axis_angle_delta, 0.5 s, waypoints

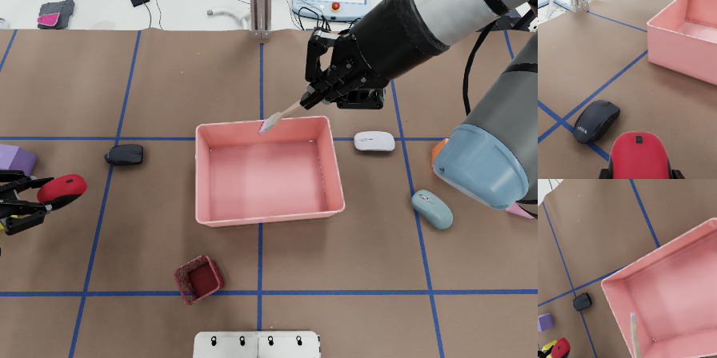R 474 -84 350, 7 52 -85, -36 -78 -51, 6. L 407 427 121, 42 -56 -71, -80 -60 0, 56. Camera 228 -18 684, 34 -1 -94, -1 -100 1

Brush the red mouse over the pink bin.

right position: 0.1 3.6 -3.0; rotation: -0.33 -0.27 0.90 15.9; gripper: 0.0
left position: 0.0 0.0 0.0; gripper: 1.6
